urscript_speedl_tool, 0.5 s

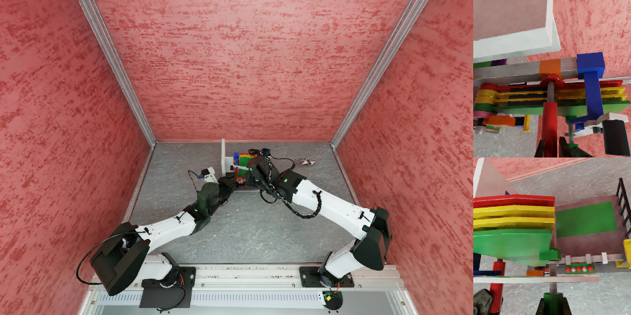R 75 650 455, -24 67 70, 95 31 3, 14. L 0 666 456, 52 14 84, 25 -97 0, 11. Camera 892, 1 77 64, 100 -1 0

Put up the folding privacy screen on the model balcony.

speedl(in_tool([0.000, 0.000, 0.000, 0.00, 0.00, 0.00]), a=5) # right
rq_move(255) # right
speedl(in_tool([0.002, -0.001, 0.005, 0.00, 0.00, 0.00]), a=5) # left
rq_move(255) # left
